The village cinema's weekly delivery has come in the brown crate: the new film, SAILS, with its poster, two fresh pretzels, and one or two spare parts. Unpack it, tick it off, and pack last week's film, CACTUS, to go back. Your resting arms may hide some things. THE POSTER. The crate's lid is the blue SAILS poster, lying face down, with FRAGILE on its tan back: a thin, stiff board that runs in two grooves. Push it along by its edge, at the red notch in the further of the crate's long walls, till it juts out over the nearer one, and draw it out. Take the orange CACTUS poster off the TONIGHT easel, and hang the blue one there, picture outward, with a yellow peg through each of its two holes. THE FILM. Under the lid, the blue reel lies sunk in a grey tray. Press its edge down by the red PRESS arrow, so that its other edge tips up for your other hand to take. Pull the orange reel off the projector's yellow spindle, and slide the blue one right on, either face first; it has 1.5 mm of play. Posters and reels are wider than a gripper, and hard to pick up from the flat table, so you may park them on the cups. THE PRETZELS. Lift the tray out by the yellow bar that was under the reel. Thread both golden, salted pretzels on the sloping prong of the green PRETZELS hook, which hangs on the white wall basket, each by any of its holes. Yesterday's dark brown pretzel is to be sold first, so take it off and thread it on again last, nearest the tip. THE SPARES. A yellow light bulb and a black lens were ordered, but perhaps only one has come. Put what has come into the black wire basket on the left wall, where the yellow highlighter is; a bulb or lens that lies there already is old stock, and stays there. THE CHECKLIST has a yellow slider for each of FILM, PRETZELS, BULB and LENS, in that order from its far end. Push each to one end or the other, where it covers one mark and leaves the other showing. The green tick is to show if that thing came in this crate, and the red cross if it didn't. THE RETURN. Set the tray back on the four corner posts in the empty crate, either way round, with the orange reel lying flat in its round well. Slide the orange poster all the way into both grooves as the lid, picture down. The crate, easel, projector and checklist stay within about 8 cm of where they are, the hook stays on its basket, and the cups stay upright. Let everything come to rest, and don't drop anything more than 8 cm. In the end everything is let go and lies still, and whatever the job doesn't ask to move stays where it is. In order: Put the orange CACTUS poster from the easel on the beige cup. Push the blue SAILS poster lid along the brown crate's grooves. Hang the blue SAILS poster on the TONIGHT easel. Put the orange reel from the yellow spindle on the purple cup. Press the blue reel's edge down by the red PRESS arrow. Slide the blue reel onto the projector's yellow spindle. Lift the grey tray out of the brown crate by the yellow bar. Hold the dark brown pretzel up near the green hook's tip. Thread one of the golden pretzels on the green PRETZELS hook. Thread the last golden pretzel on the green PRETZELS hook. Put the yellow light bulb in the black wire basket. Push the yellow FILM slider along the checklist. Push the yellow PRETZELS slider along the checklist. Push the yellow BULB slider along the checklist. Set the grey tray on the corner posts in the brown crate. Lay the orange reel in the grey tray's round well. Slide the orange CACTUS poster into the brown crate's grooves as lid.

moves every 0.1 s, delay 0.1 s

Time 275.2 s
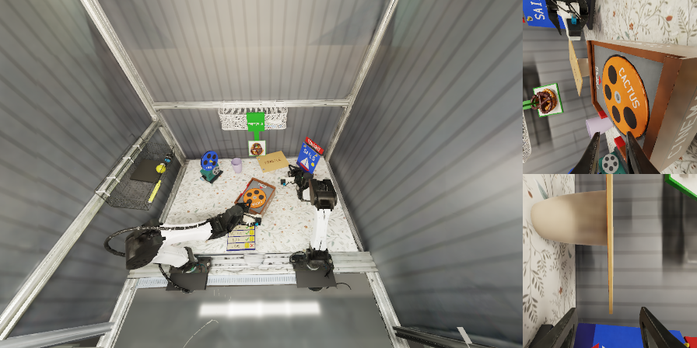C551 R543697424457506590499400507059 L479690352542545579479589460023

R492503507
R492504507501499500500
R493504507
R494504507
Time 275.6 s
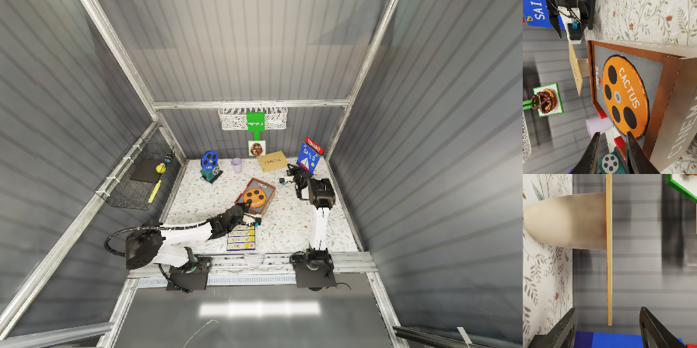C551 R541698426456505589499400505059 L479690352542545579479589460023

R494501508501499500500
R494499509
R494500509502499500500
R493502508
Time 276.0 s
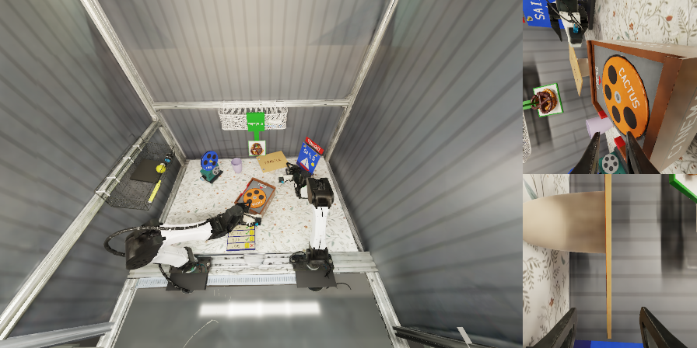C551 R539697429455503589499400503059 L479690352542545579479589460023

R493502507501499500500
R494501505
R494500505
R494500506501500500500
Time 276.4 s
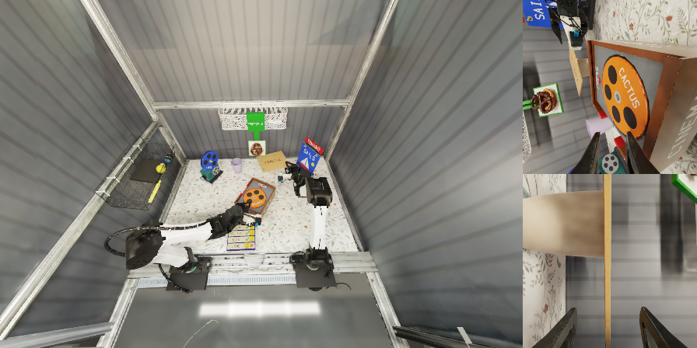C551 R538696432454501589499400501059 L479690352542545579479589460023

R495501506
R496503503
R498504501
R499504501
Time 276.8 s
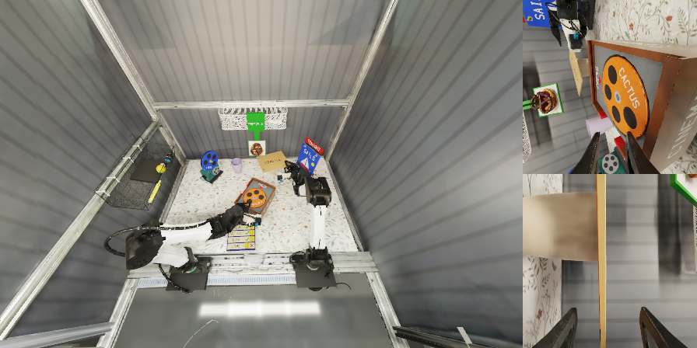C551 R537696433453500588499400499059 L479690352542545579479589460023

R499504501
R499504501
R499503500
R499502500
hold
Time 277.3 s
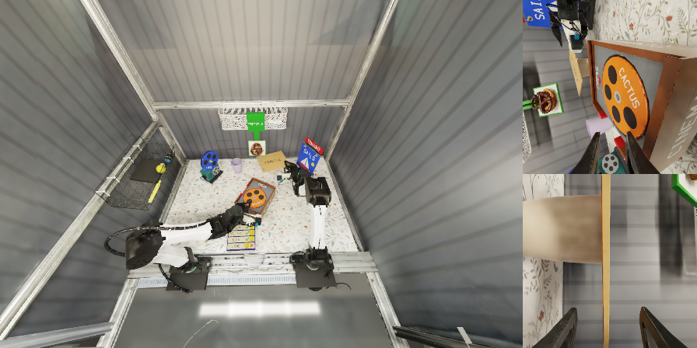C551 R536696433453500588499400500059 L479690352542545579479589460023

hold
hold
hold
hold
